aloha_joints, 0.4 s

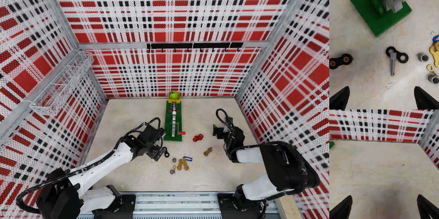R joints 1 93 21 52 6 -3, 394 -314 99, 94 -8 -34, -6 -100 7, 93. L joints -39 76 51 -38 -3 2, 245 113 120, 37 -24 -90, -65 -76 -6, 93. Camera -50 52 806, 64 0 -77, -1 -100 -1
[-0.686, 1.323, 0.885, -0.670, -0.047, 0.039, 1.00, 0.025, 1.630, 0.369, 0.911, 0.104, -0.048, 1.00]

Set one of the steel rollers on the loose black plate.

[-0.736, 1.378, 0.971, -0.787, -0.005, 0.022, 1.00, 0.025, 1.630, 0.369, 0.911, 0.104, -0.048, 1.00]
